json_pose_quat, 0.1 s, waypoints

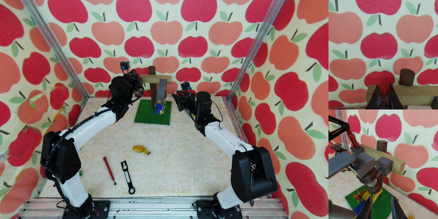R 468 -118 300, 81 58 -8, 59 -80 9, 29. L 542 102 384, 99 -8 9, -8 -100 1, 14. Camera -59 -56 798, 65 0 -76, 0 -100 0
{"right": {"position": [0.468, -0.118, 0.300], "rotation": [0.179, -0.690, -0.256, -0.653], "gripper": 0.029}, "left": {"position": [0.542, 0.102, 0.384], "rotation": [0.032, 0.672, -0.024, 0.739], "gripper": 0.014}}

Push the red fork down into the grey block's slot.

{"right": {"position": [0.468, -0.119, 0.300], "rotation": [0.179, -0.691, -0.260, -0.650], "gripper": 0.028}, "left": {"position": [0.544, 0.102, 0.378], "rotation": [0.038, 0.674, -0.025, 0.737], "gripper": 0.000}}
